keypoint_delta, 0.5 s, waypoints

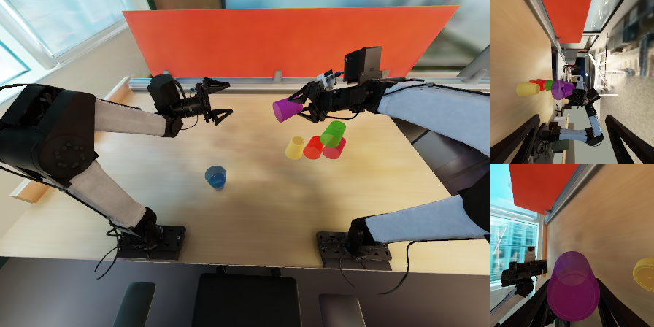R 161 324 462, -66 51 56, 59 80 -3, 61. L -64 306 477, 95 0 31, 0 -100 -1, 94. Camera 567, -2 82 58, 100 2 0

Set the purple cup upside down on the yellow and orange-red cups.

R514492502554608481594541475 L492511497502500502500509494
